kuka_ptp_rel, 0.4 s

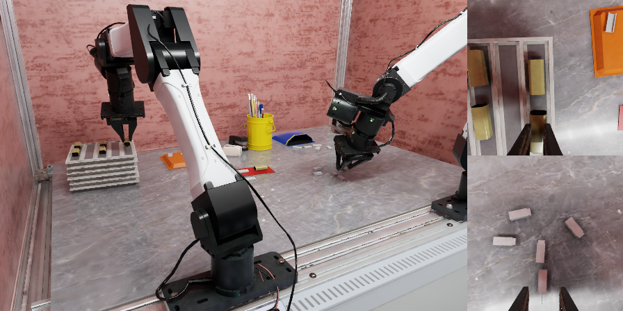R joints 44 84 41 -29 23 52, 253 -159 43, 49 -11 -87, -21 -98 0, 31. L joints 10 129 120 -62 6 18, 514 360 122, 34 -6 -94, -19 -98 -1, 15. Camera -370 485 360, 85 -42 -32, -44 -90 0

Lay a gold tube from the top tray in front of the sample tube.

R: PTP_REL {A1 -0.04, A2 1.60, A3 -1.07, A4 2.82, A5 0.01, A6 -0.08}
R: GRIP(31.5)
L: PTP_REL {A1 -0.01, A2 0.97, A3 4.63, A4 -3.75, A5 -0.01, A6 -0.02}
L: GRIP(9.0)
